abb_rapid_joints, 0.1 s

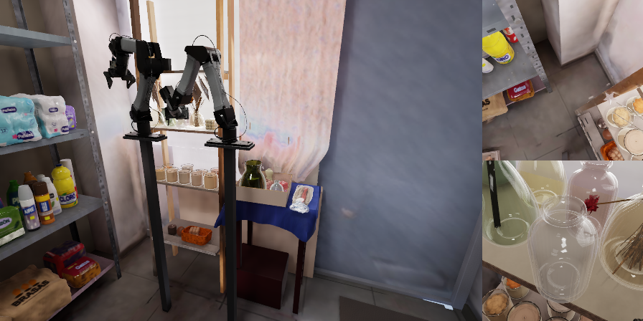R joints 78 108 47 26 46 25, 210 165 85, 82 41 -39, 45 -89 2, 78. L joints 67 53 65 -64 1 1, 95 448 248, 25 55 -80, 91 -41 0, 92. Camera -947 -620 260, 90 32 -31, 33 -94 0
T_ROB_R: MoveAbsJ [77.8,107.5,47.4,25.8,45.8,24.7], vmax, fine, tool0;
T_ROB_R: g_MoveTo 78.4;
T_ROB_L: MoveAbsJ [66.8,53.5,64.6,-63.9,0.5,0.7], vmax, fine, tool0;
T_ROB_L: g_MoveTo 92.2;

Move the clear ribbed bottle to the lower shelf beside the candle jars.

T_ROB_R: MoveAbsJ [77.3,108.1,48.1,26.0,45.8,24.6], vmax, fine, tool0;
T_ROB_R: g_MoveTo 78.9;
